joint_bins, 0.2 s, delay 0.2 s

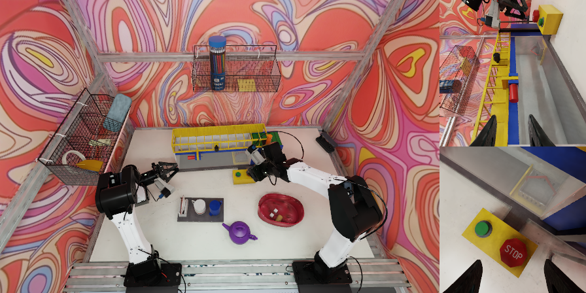R joints 25 101 64 -16 -9 -11, 398 -94 101, 48 39 -78, 63 -78 0, 64. L joints 18 118 40 81 82 87, 386 255 138, 43 -90 0, 1 0 -100, 36. Camera -118 65 891, 64 -1 -77, -1 -100 0

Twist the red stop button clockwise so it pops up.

130 140 127 141 129 130 165 128 128 128 128 128 128 103
